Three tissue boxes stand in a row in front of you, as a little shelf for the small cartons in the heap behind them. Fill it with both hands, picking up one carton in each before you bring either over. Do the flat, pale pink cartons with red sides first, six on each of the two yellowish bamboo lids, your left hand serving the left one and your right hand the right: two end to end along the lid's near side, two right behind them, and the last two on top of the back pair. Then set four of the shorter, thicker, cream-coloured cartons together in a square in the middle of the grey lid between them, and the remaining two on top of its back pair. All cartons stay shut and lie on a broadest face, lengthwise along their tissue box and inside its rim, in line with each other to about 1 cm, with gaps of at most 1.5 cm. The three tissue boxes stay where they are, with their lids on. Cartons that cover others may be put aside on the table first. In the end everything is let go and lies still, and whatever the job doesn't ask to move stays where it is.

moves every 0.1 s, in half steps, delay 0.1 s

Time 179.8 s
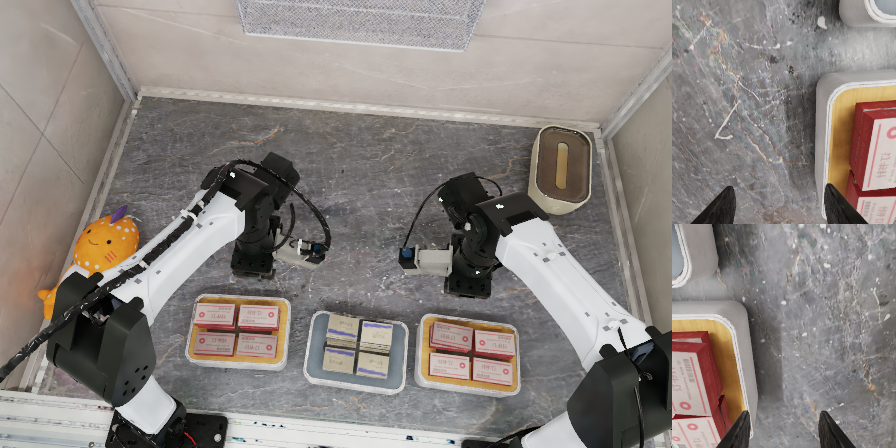C563 R560700320501600500515499599045 L474701329501600501489501401056

R500504498500490502500
R500504498498492502500
R502504496498494502500
hold
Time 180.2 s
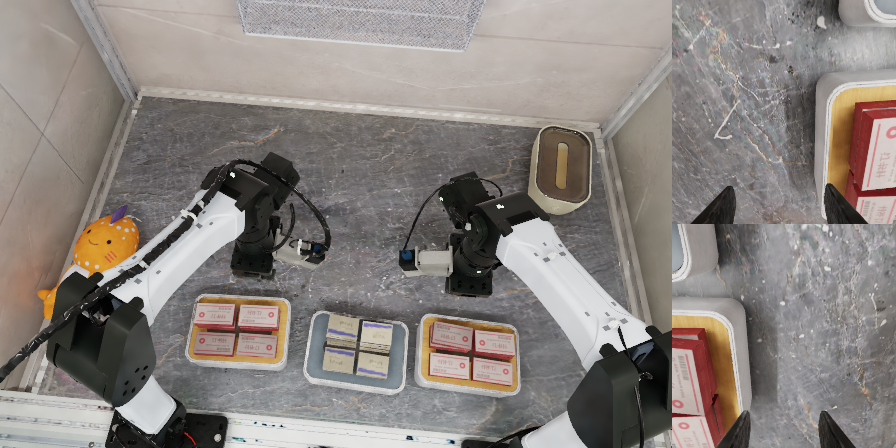C563 R560700320501600501511499599045 L474701329501600501489501401056

R498502496
hold
hold
hold
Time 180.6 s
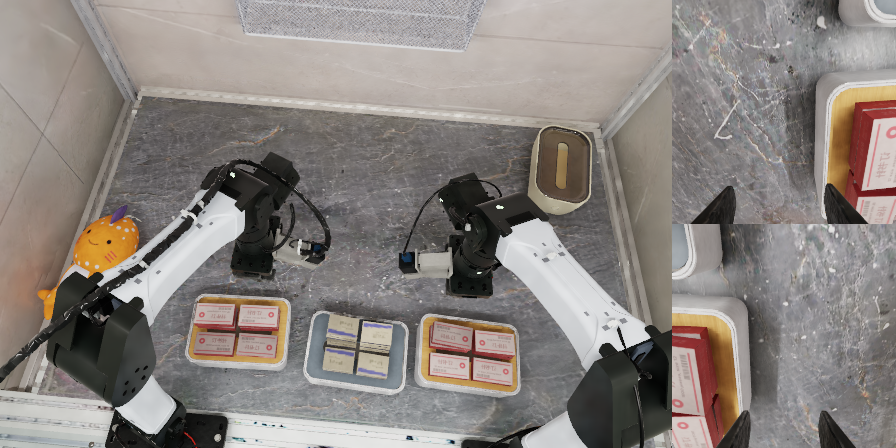C563 R560701320501600500510500600045 L474701329501600501489501401056

hold
hold
hold
hold
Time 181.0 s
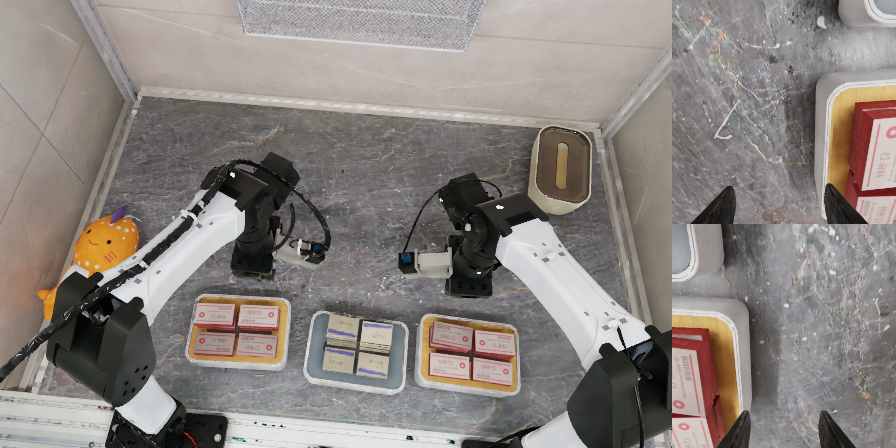C563 R560701319500600500510500600045 L474701329501600501489501401056

hold
hold
hold
hold
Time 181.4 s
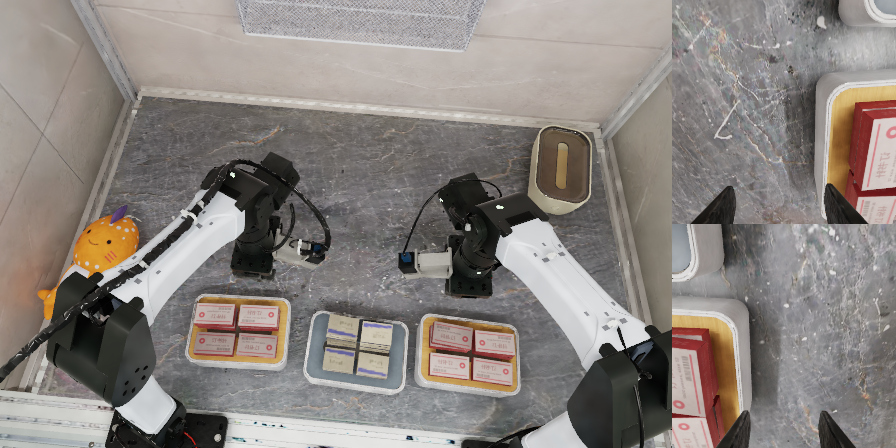C563 R560701319500600500510500600045 L474701329501600501489501401056

hold
hold
hold
hold
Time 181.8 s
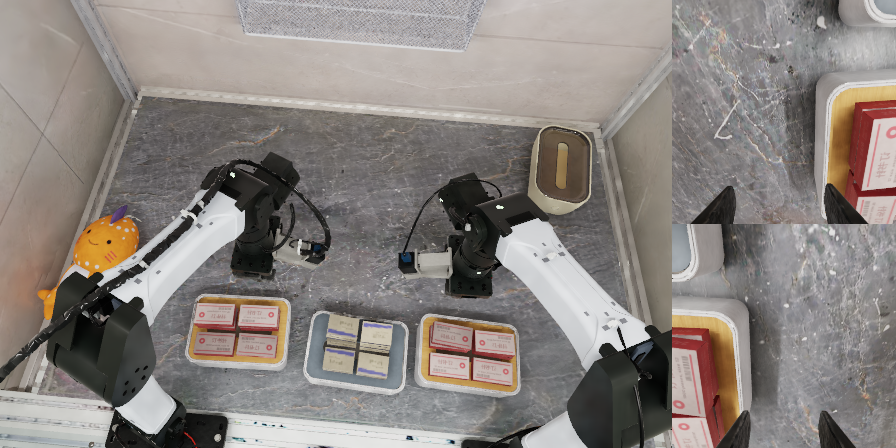C563 R560701319500600500510500600045 L474701329501600501489501401056

hold
hold
hold
hold
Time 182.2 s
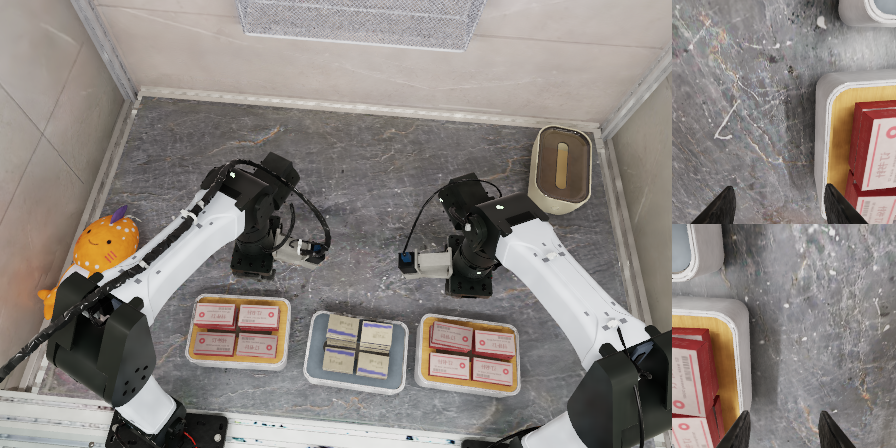C563 R560701319500600500510500600045 L474701329501600501489501401056

done
